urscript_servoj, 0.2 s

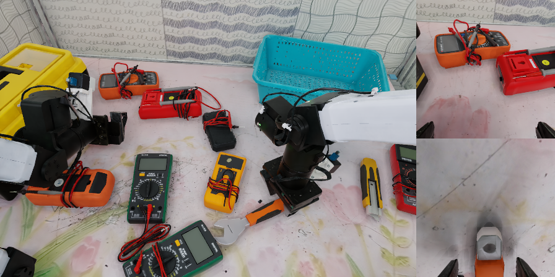R joints 35 98 58 -50 0 94, 233 -142 25, -2 0 -100, -86 -51 2, 54. L joints -5 84 22 40 1 -3, 383 273 92, 91 -10 -41, -8 -99 8, 93. Camera -71 -1 560, 66 4 -75, 8 -100 1
servoj([0.6180, 1.7097, 1.0182, -0.8747, -0.0008, 1.6379]) # right
rq_move(106) # right
servoj([-0.0837, 1.4732, 0.3853, 0.6971, 0.0235, -0.0475]) # left
rq_move(0) # left

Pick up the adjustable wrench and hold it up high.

servoj([0.6146, 1.7167, 0.9905, -0.8318, 0.0066, 1.6252]) # right
